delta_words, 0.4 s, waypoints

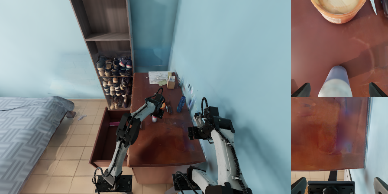R 306 639 298, 0 97 25, 100 0 2, 93. L 83 761 537, 15 93 33, 92 -1 -39, 80. Camera 839, 0 72 70, 100 0 0

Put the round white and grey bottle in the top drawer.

R right 0 close 1 L left 7 down 21 near 7 tipnear 2 tipleft 1 close 8
